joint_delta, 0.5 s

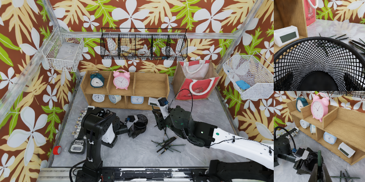R joints 60 68 55 -12 22 11, 246 -1 264, 73 55 -40, 59 -80 -2, 7. L joints -20 117 20 81 48 12, 282 66 46, 34 -92 -19, -94 -35 1, 83. Camera -124 97 872, 64 -1 -77, 0 -100 1

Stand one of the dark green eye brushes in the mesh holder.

R521633435863534424493 L500500500500500500494
